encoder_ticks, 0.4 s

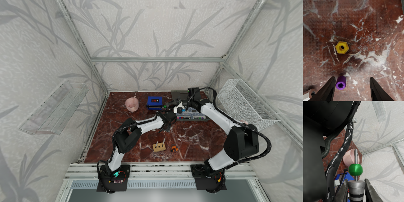R joints 14 97 76 -22 -66 -99, 357 -56 257, 7 96 -26, 53 19 83, 24. L joints -53 120 87 -41 -6 -34, 292 -48 31, 25 -16 -96, -31 -95 8, 53. Camera -45 55 798, 63 1 -77, 0 -100 -1
2210,3151,2917,1801,1291,927,24,1448,3411,3041,1583,1978,1664,53

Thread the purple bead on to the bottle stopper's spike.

2206,3150,2918,1801,1291,928,0,1450,3415,3017,1555,1952,1656,54
